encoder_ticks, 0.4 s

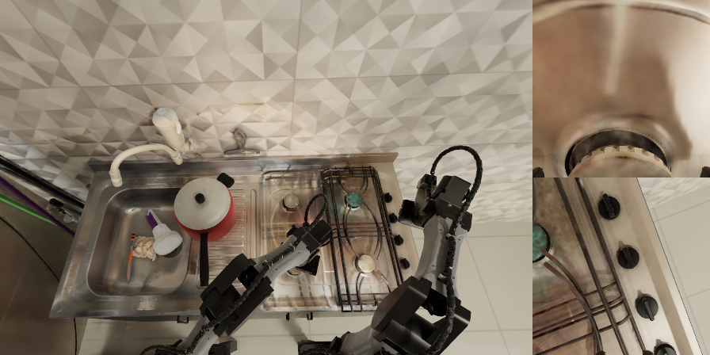R joints -36 105 86 -49 -6 -14, 361 -439 311, 38 -14 -92, -35 -94 0, 21. L joints -50 128 87 -49 0 -30, 265 -110 151, 1 1 -100, -34 -94 -1, 85. Camera 73 -30 1094, 48 1 -88, -2 -100 -3
1640,3240,3030,1494,1976,1885,21,1484,3504,3042,1486,2045,1707,85

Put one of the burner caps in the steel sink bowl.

1640,3240,3030,1494,1976,1885,22,1485,3504,3031,1495,2045,1707,44
